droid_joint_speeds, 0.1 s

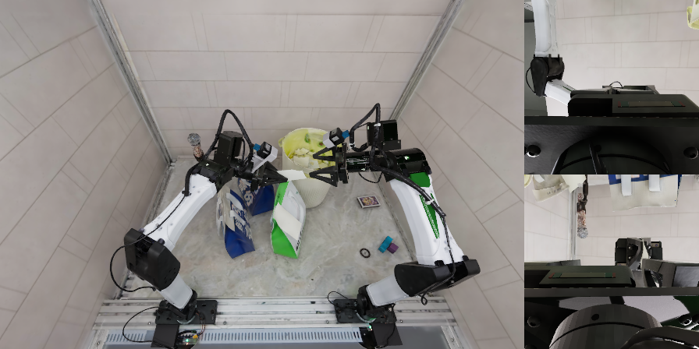R joints 9 87 110 -65 -57 -39, 308 -110 435, 26 89 -38, -96 26 -3, 71. L joints -26 93 94 -28 71 26, 281 -15 404, -18 -97 -16, 98 -18 1, 0. Camera -131 56 899, 65 -1 -76, -1 -100 1

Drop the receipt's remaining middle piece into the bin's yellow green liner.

[0.34, -0.11, -0.28, 0.46, 0.20, 0.34, 0.26, 0.00, 0.00, 0.00, 0.00, 0.00, 0.00, 1.00]
